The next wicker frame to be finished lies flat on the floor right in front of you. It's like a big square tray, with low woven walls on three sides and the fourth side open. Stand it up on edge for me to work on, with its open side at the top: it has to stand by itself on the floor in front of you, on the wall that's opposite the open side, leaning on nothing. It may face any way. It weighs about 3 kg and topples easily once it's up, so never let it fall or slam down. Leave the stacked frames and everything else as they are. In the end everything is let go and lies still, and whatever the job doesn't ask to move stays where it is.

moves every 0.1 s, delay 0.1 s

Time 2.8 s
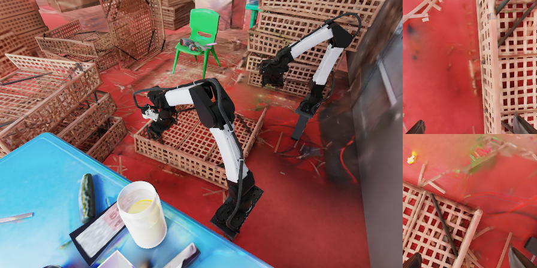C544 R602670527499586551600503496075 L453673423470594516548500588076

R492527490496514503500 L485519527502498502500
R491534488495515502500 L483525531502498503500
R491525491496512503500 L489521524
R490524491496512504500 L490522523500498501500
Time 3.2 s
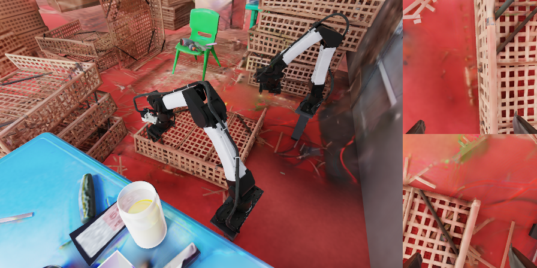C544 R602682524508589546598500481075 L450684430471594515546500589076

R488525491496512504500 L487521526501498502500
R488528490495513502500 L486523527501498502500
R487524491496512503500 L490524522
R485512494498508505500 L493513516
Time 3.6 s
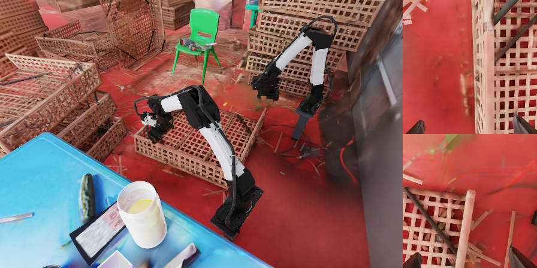C544 R602690522515590541596497472075 L447692435471595514544500590076

R485509495498507505500 L493508515501499503500
R485509495499506504500 L491505517502499503500
R486511495499506504500 L491508518502499503500
R487510496499505504500 L494510515
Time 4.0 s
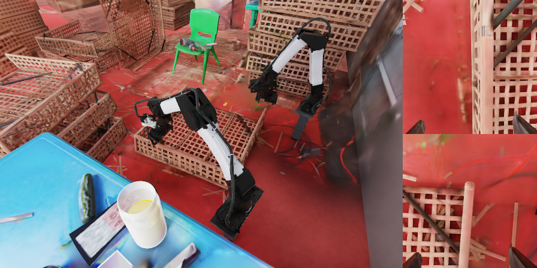C544 R601696520517592536593497464075 L445698438471595513543500590076

R487507497499505504500 L495508513
R487506497499504503500 L495506513
R487506498500504503500 L494504513
R487506498500504503500 L494505513
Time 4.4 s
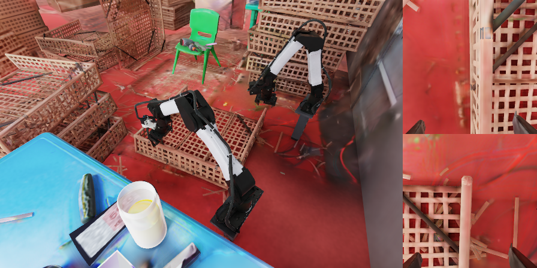C544 R601699519519592534592496460075 L445701440471595513542500591076

R488506498500503504500 L495505512
R487503499500502504500 L496503511
R489501499501502503500 L497500510
R490500500501501503500 L496498510
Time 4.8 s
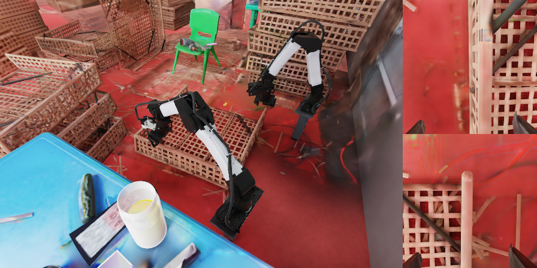C544 R600701518519593533591496458075 L444703441471595513542500591076

R490500500501501503500 L496498509
R490499500501501503500 L497499509
R490499500501501503500 L497499508
R491499500 L498499507
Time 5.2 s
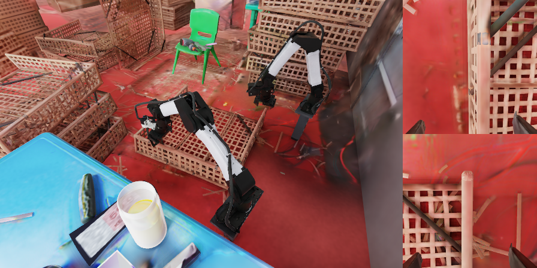C544 R599701518519593532590496457075 L444703442470595514542500591076

R494500500 L499499504
R497500500 L499500502
hold
hold
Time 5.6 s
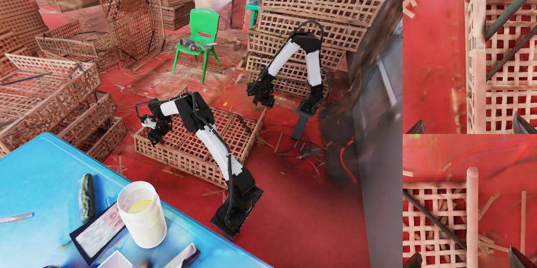C544 R598701518517593533590498457075 L443703443469594514543500591076

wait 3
R502513503 L496512506
R505524505 L493524511
R510522504 L495524508
R518522504500500495500 L498526505
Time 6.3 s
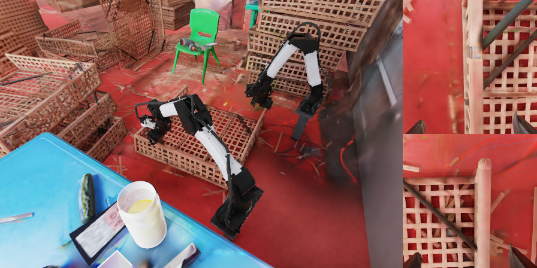C544 R595705518513593533590502457075 L441707446469594515542500591076

R517522505500500495500 L497519507
R519522505500500495500 L495516508
R520519506500500495500 L497516506
R518515505500499495500 L498514504
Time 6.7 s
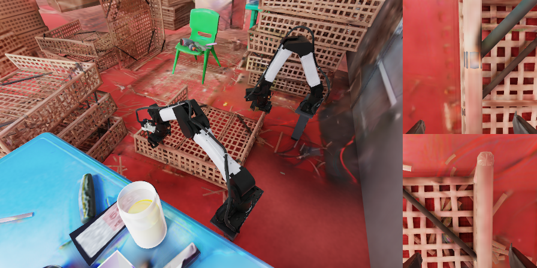C544 R595712518514593533590502456075 L440714448469594515543500591076

R517511505500499495500 L499510503
R516510504500499495500 L500507501
R516510505500499496500 L501507500
R516511504500499496500 L501509499
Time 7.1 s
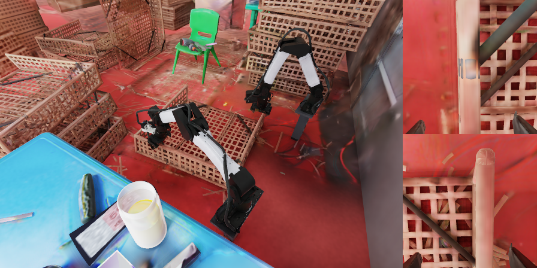C544 R596715519514593533590502457075 L439718449469594515543500591076

R516511504500499495500 L501510499
R516510504500500495500 L501510499
R515507504500500495500 L501506500
R513504504500500496500 L500502500
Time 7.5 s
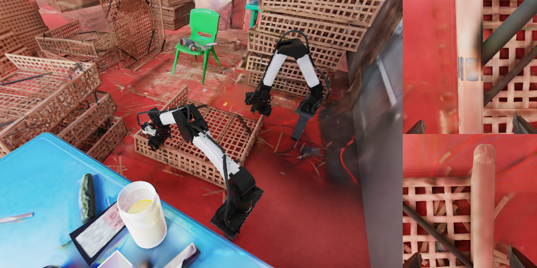C544 R597718519515593533590501457075 L439721449469594514542500591076

R511502504500500497500
R511501504
R511501504500500497460 L500500500500500500460
R511501504500500497460 L500500500500500500460
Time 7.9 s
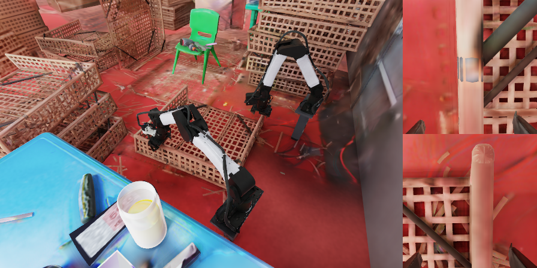C544 R597719519515593533590500457065 L439721449469594514542500591065

R510501503500499497460 L500500500500500500460
R505500503501499499463 L500500500500500500464
R500499505502499500475 L500500500500500500476
R496498506503499501484 L500500500500500500484
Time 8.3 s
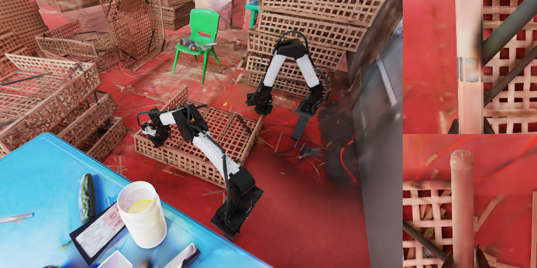C544 R601719518519593530590496456017 L439721449469594514543500591017

R496498506503498501484 L500500500500500500484
R495498507503499502484 L500500500500500500484
R496498506503499502490
R496498506503498501490
R496498507503499501490
R496498507503499501490
R496498506503498502490
R496498506503498502490
R496498506503499501490
R496498506503499501490
R497497505503499502490 L497491504501500501490
R499495504503499502490 L494483508503500502490
R498489508503497503490 L494473508504499503490
R496484512503496503490 L494464507505497504490
R493481524503493503490 L500462500505494504490
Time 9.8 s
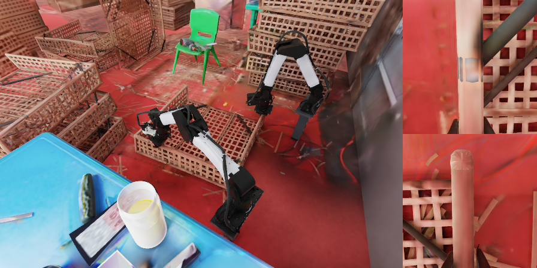C544 R601719518518594530590497456017 L439721449469594514543501590017

R489477536504490502490 L506460493505491503490
R484477548505486502490 L513461486505487502490
R478477553506484503490 L515462482504485501490
R476477548506485504490 L512462483504486501490
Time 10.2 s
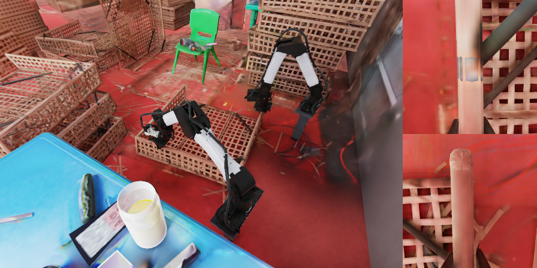C544 R601719526516594528592496461017 L444721446467593513537500593017

R470476550507484505490 L511463483504485502490
R465476551508483505490 L512463481504484502490
R461476554508482505490 L514463479504483502490
R464477542508485505490 L506463485504486503490
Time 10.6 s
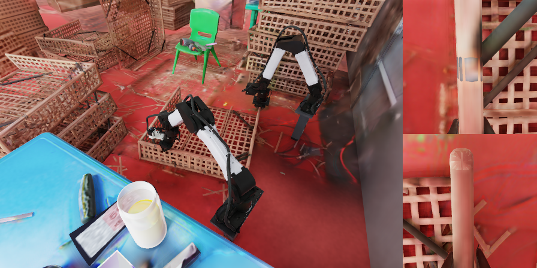C544 R599719537514595529596495472017 L451721441467594510527500596017

R461477543508485506490 L507464485504486503490
R458477546508485506490 L509465484504485503490
R453476553508482506490 L515465481503483503490
R458475543508485506490 L509465487503486503490
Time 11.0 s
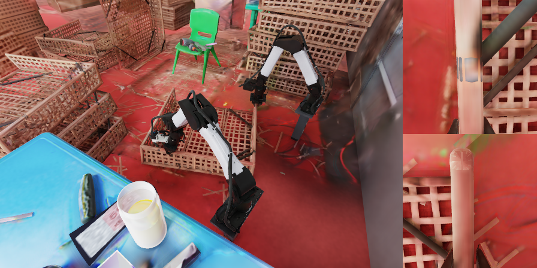C544 R594719547510595530598495482017 L457721436467594506517500598017

R456474542509485506490 L511466488504486504490
R453474546508485507490 L514467488504485504490
R449473551508483507490 L519467484503483503490
R453472542508485507490 L512467490503486504490
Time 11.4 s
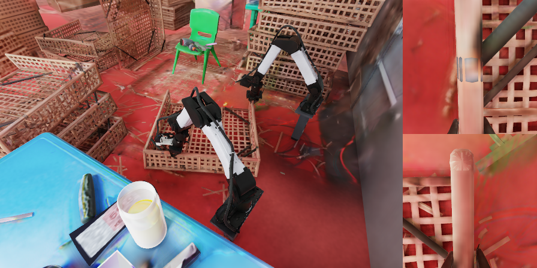C544 R589719556507595530600495492017 L464721432467594502507500600017

R449472544509484508490 L515468491503485504490
R446471547509484508490 L519468490504484503490
R441470552509482508490 L524469488504482503490
R447470543509484509490 L517469492504485503490
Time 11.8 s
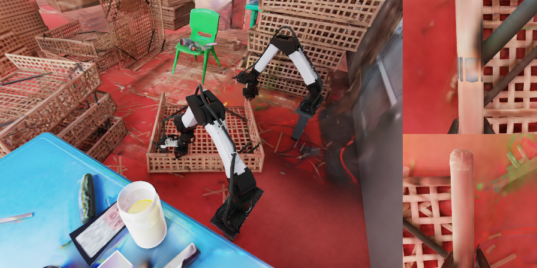C544 R583719564505595530600494501017 L471720429467594498497501600017

R444470544509484510490 L518470494504485503490
R500500500500500500490 L500500500500500500490
R500500500 L500500500
R502499497
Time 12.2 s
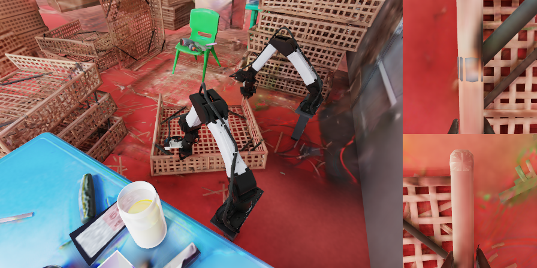C544 R581719568505595530600493506017 L475720427467594494492503600017

R503499496 L498498501
R503498496 L498498501
R502497496 L498497501
R502497496 L498497501
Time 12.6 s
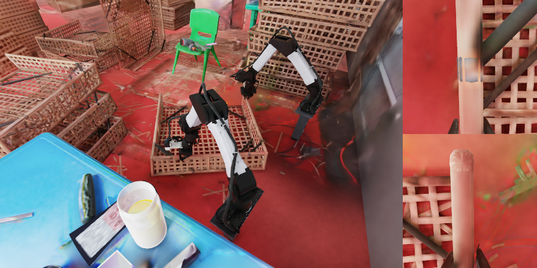C544 R581719568504595530600494506017 L475721427467594494492504600017

R502496496 L498497501
R499488498502499504490 L496486504503499501490
R497480500503498509490 L494476507505499503490
R493470503504498509490 L494467509506499503490
R489460506503497507490 L494458511507498504490
R481453514503495506490 L499454510508496504490
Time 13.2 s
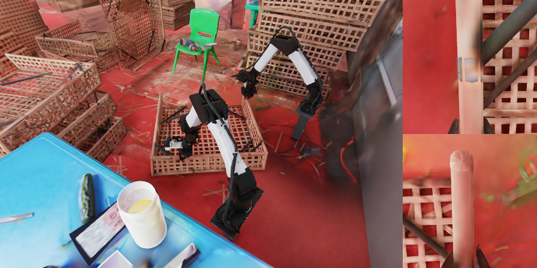C544 R581719567500595532600498506017 L475721426467594494492504600017

R471445523504492508490 L504449509509494504490
R458443535506488509490 L513450506509489505490
R456444536508489511490 L507453510510490506490
R459449531509491512490 L498454514510491507490
